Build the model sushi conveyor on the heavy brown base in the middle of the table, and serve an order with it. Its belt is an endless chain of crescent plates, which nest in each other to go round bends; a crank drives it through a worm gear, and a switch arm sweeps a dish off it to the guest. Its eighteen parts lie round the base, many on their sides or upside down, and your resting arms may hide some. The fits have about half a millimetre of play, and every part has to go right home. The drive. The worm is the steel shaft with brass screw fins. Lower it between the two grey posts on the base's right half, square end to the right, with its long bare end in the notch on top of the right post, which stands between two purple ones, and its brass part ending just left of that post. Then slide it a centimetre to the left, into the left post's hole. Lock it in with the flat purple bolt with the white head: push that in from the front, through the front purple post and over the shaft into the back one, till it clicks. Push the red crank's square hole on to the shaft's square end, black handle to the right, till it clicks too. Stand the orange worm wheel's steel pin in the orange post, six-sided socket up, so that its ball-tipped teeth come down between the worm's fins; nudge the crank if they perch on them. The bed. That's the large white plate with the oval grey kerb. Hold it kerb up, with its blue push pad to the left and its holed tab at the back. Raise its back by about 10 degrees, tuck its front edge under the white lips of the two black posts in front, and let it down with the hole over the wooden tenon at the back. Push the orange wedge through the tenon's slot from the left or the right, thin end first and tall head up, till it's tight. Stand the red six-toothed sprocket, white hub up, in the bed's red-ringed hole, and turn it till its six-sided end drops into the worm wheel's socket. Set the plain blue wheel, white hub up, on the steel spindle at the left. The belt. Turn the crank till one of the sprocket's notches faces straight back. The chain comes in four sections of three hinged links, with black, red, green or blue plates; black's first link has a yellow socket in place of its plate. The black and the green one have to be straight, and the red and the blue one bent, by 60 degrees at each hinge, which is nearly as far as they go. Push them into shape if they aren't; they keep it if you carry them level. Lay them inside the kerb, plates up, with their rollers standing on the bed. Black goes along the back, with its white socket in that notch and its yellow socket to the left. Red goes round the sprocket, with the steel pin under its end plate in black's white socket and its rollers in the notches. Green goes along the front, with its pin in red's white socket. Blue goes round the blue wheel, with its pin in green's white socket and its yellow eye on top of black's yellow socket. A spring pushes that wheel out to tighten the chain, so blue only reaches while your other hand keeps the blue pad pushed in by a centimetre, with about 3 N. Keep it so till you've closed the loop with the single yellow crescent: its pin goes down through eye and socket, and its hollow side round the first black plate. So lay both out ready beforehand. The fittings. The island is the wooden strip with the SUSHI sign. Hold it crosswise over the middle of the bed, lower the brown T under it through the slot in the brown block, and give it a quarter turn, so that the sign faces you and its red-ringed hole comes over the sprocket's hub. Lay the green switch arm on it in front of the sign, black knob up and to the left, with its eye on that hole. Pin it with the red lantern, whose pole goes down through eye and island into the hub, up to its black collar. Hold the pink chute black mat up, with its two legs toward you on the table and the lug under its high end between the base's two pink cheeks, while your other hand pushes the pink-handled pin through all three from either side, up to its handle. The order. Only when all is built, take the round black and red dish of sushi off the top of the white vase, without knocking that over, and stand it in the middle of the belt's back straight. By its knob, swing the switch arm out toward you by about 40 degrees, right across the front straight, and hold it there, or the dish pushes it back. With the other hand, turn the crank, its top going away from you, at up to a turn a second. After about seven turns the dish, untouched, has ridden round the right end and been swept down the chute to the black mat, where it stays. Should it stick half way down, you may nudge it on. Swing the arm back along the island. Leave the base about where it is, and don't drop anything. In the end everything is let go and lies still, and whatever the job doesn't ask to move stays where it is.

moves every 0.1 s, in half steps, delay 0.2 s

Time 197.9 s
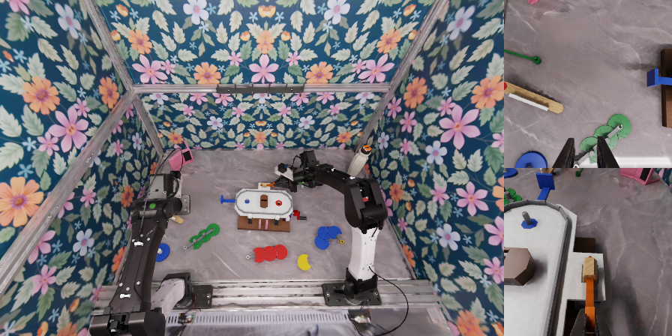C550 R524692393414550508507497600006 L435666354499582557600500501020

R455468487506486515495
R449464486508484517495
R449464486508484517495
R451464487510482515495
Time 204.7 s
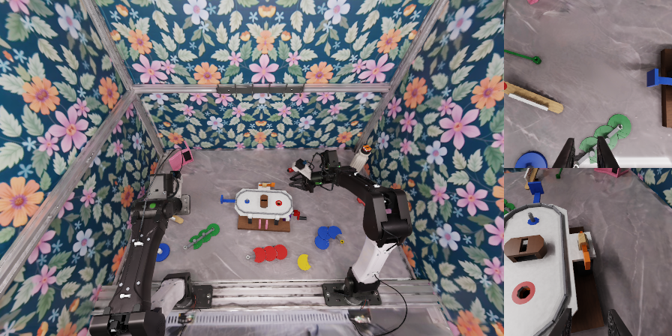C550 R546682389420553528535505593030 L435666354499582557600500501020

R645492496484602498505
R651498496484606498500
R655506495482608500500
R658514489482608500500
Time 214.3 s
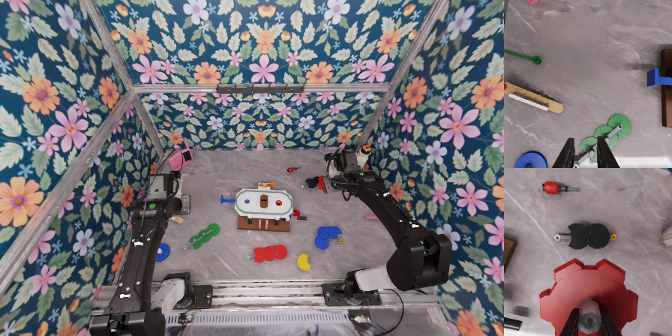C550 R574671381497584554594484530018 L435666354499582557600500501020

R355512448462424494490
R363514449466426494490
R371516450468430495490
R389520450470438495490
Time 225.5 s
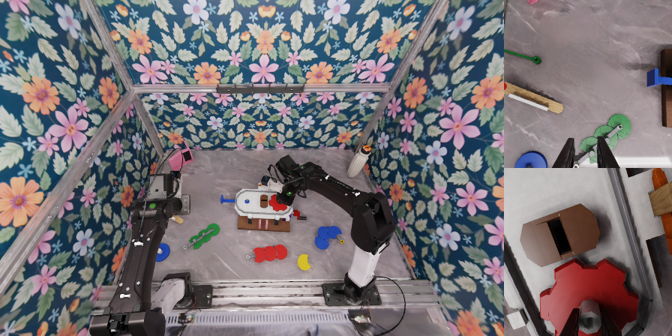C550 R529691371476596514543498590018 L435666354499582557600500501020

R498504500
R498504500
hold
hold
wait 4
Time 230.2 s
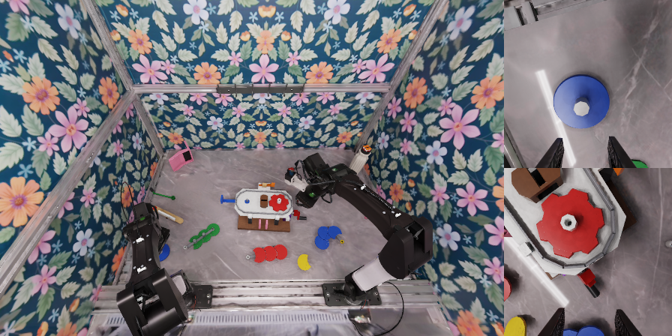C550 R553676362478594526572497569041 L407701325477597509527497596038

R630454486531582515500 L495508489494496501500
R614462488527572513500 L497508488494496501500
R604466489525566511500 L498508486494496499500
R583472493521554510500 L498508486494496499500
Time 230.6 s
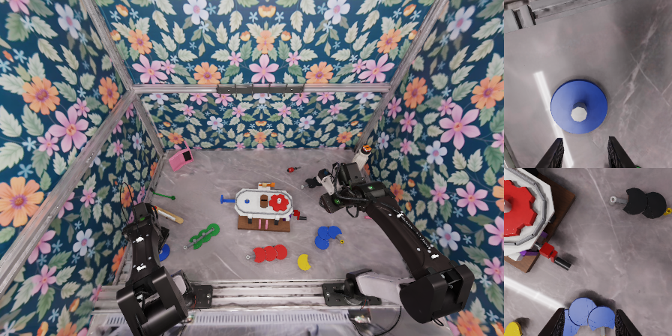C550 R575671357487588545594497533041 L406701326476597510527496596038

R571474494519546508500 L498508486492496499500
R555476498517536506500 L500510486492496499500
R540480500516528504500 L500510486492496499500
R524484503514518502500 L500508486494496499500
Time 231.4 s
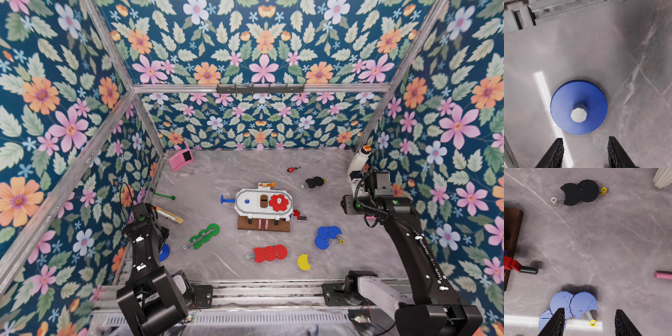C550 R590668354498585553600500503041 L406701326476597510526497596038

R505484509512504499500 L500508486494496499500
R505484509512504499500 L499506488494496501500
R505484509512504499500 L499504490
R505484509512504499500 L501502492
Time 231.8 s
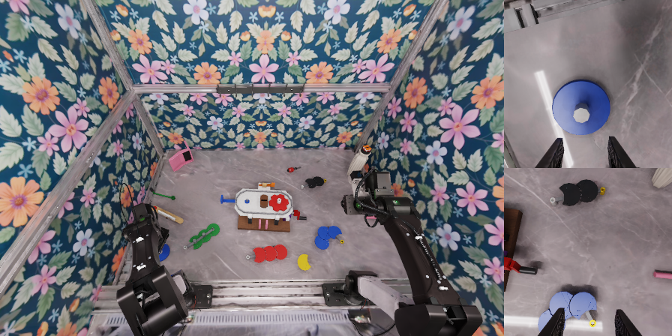C550 R590668354498585553600500503041 L406702325476597509525498597038

R505484509512504499500 L501502494
R505484509512504499500 L503502494
R505484509512504499500 L503502494
R503486506510504499500 L503502494
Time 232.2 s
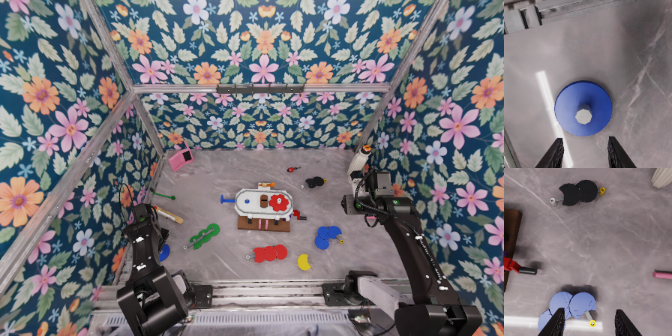C550 R590668355498584554600500502041 L406702325475597508524498597038

R501492506506504499500 L503502494
R502498504 L503502494
R504500502 L503502494
L502502496
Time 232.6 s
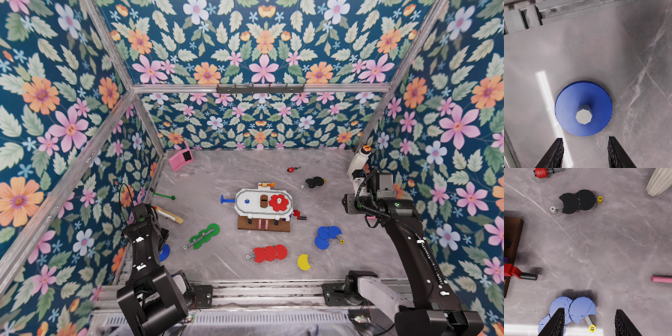C550 R591666355499582557600501501041 L406702325475597508524498597038

L502502496
hold
hold
hold
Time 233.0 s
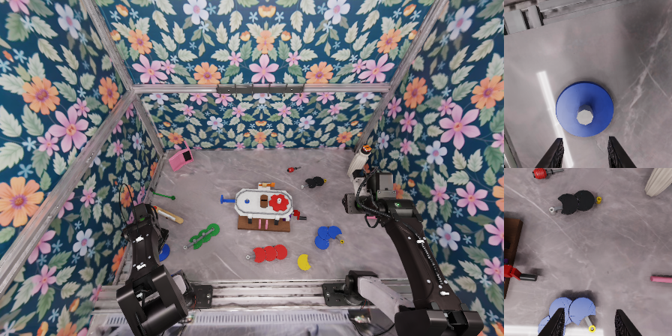C550 R591666355499582557600500500041 L405702325475597507524499597038

hold
hold
hold
hold
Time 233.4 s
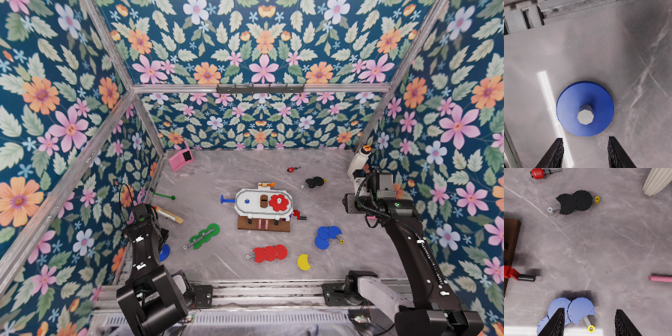C550 R591666355500582557600500500041 L406702324475597507524499597038

hold
L500520502500502500500
L498538502498504502500
L494550503
L487546513503504506500
L482534520507504507500
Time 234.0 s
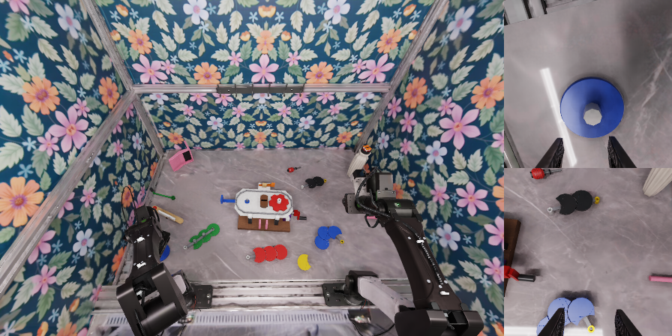C550 R591666355500582557600500500041 L407708322477597503524503597038

L479526524507504507500
L481514524507506507500
L484504520507506507500
L488498515506504505500
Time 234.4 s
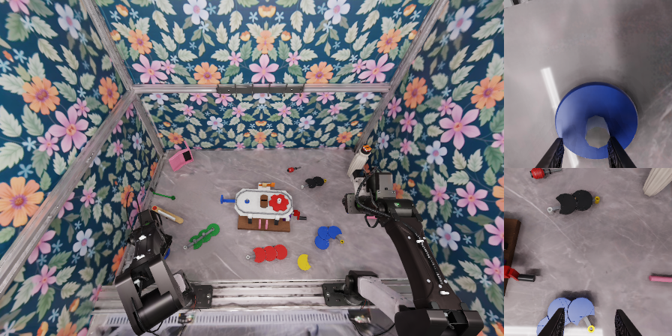C550 R591666356500582557600500500041 L406713323476597503524503597038

L491496513506504505500
L491498509504504504500
L491498509504504504500
L493498507
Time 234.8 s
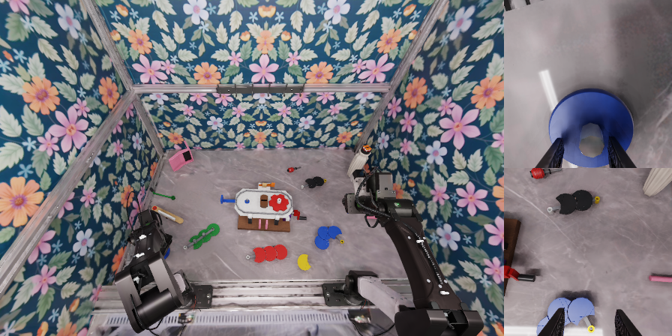C550 R591666356500582557600500500041 L405713323475597505525502597038

L493498507
L493496507
L493496509
L493496509
L493496509
L493496509
L493496509
L495496508
L495496506
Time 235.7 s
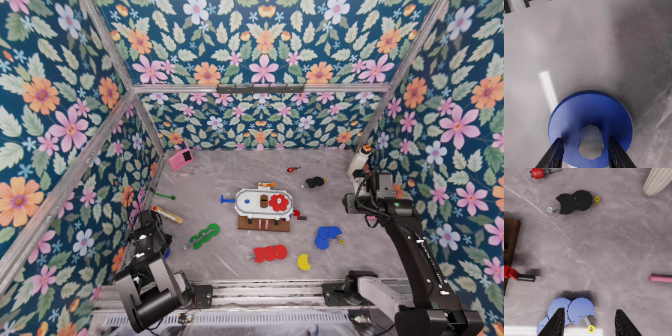C550 R591666356500582557600500500041 L405714324475597505526502597038

L498498504
L498498504
L498498504
hold
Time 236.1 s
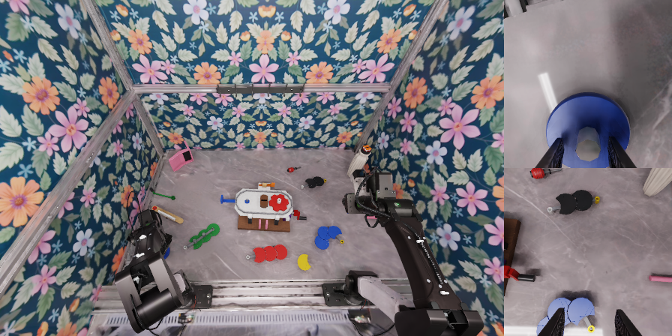C550 R591666356500582557600500500041 L405713324474596506526501596038

hold
L498498502500500500468
L498498502500500500468
L500498502500500500485
L500498502500500500490
L500498502500500500490
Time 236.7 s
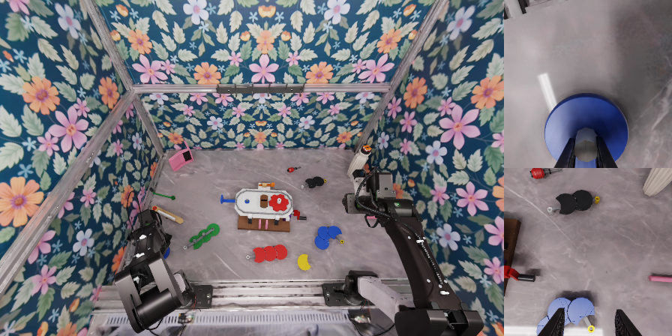C550 R591666356500582557600500500041 L405713324474596506527501596018

L500498500500500500490
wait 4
L500480500
L500462500
L498448502
L498444502
L514454504500510498490
L528460505498518498490
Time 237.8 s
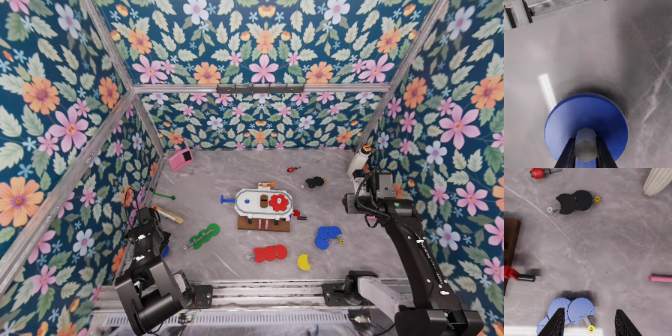C550 R591666356500582557600500500041 L404707326473596508527500596018

L547456515496534498490
L559446527498548498490
L576434538498564498490
L592428544498576498490
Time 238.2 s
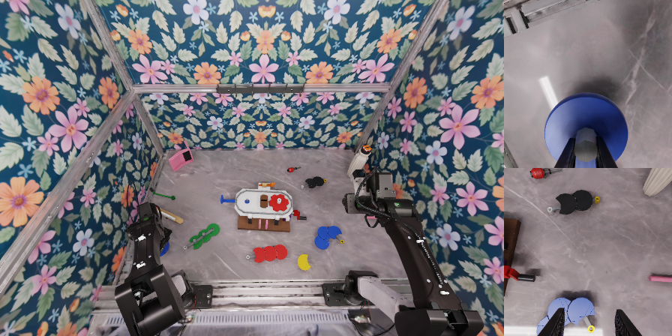C550 R591666356500582557600500500041 L409701328474596510540501591018

L611424550496592498490
L621424551496600498490
L627430554494606497490
L629438556492610499490
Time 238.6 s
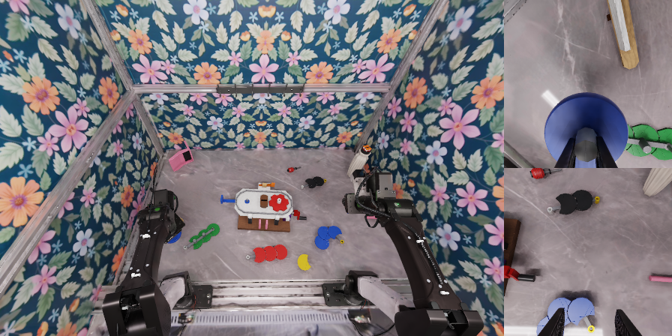C550 R591666356500582557600500500041 L425688338480595522577501563018

L633450557492614499490
L634454559492618499490
L636462561494620499490
L638466563496622498490
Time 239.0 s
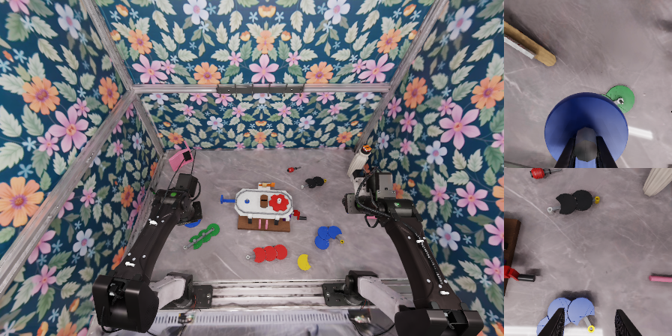C550 R591666356500582557600500500041 L445679349494596527599504510018

L640478562496626498490
L640484562496628498490
L640492560498626496490
L639500555498624496490
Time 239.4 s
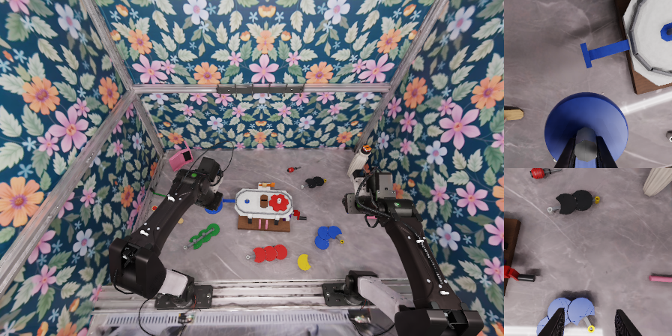C550 R591666356500582557600500500041 L466675361508597524587505451018

L624506544497614494490
L613510536497604494490
L588520522495584493490
L571526512495568493490
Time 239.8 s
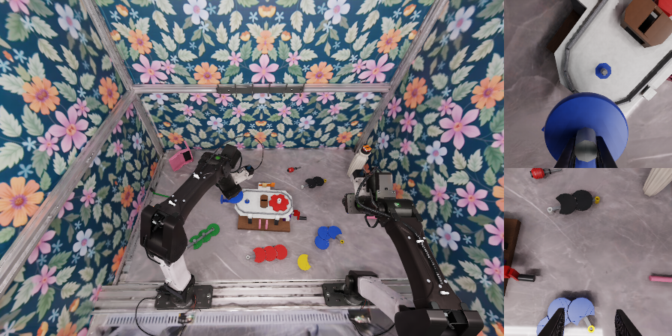C550 R591666356500582557600500500041 L484677372518597515547505412018

L549530497495546493490
L533530492495528493490
L523518490495516491490
L519514490495510491490
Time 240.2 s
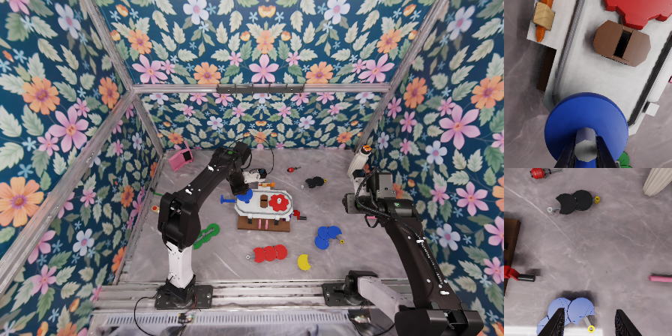C550 R591666356500582557600500500041 L491681374520597510523505403018

L521510492495506491490
L519508492495504491490
L519508492495504491490
L519508492495504491490
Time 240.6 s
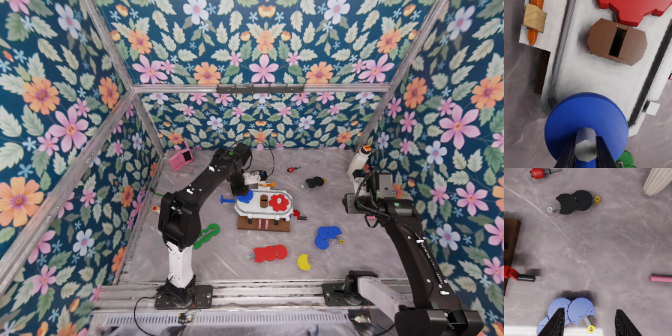C550 R591666356500582557600500500041 L491682374520597509521505402018

L519508492495504491490
L519508490495504491490
L519506490495504491490
L517506492495502493490
L515502494495502493490
L515502494497502494490
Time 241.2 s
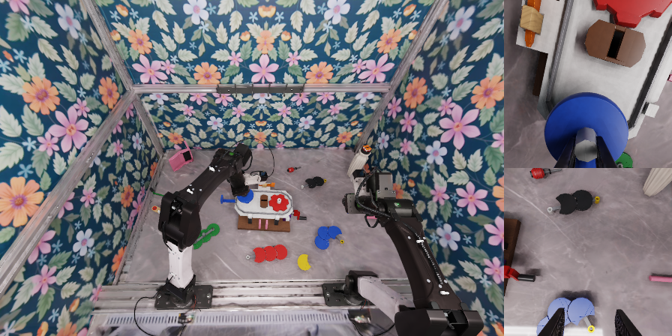C550 R591666356500582557600500500041 L491682374521597508520504402018

L515502494497502494490
L515502496497502494490
L513502495497502494490
L513502495497502494490
L513502495497502494490
L513502495497502494490
L513502495497502494490
L511504495496502496490
L509504495
L504504496
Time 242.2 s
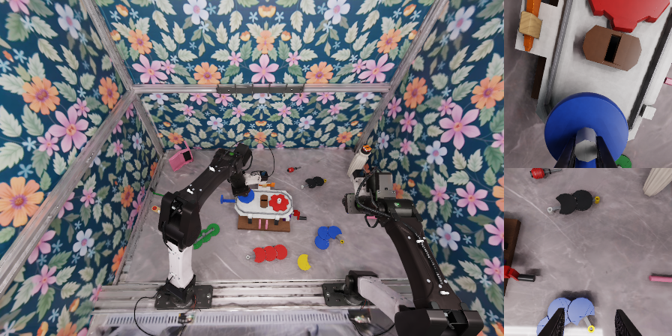C550 R591666356500582557600500500041 L493682373524597508520503402018

L504504498
L502504498
L502504498
L502504498
L502504498
L502504498
L502504498
L500504500
hold
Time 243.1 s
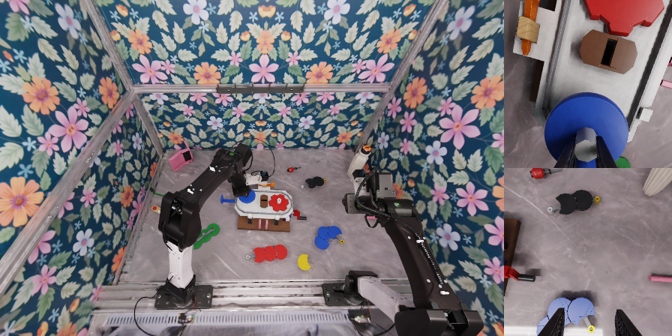C550 R591666356500582557600500500041 L493682373524597507519502402018

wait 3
L500510500
L500520498
L500526498
L502524498
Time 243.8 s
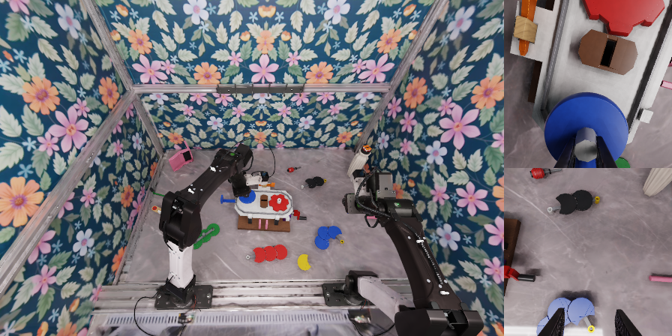C550 R591666356500582557600500500041 L493684373524597506519502402018

L504510502
L506502505
L504496504
L502496502
